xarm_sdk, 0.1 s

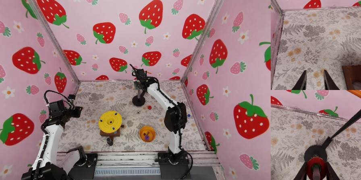R 480 -91 234, 67 13 -73, 20 -98 1, 34. L 289 346 204, 74 -7 -67, -10 -100 0, 31. Camera -126 -56 898, 64 0 -77, -1 -100 -1
right.set_servo_cartesian([479.9, -91.1, 234.4, 179.2, -42.7, 11.8])
right.set_gripper_position(303)
left.set_servo_cartesian([288.9, 345.9, 203.9, 179.7, -48.3, -5.3])
left.set_gripper_position(278)

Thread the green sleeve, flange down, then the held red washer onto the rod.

right.set_servo_cartesian([479.5, -91.5, 253.1, 180.0, -45.1, 11.4])
right.set_gripper_position(252)
left.set_servo_cartesian([288.9, 345.9, 204.0, 179.6, -48.4, -5.2])
left.set_gripper_position(283)
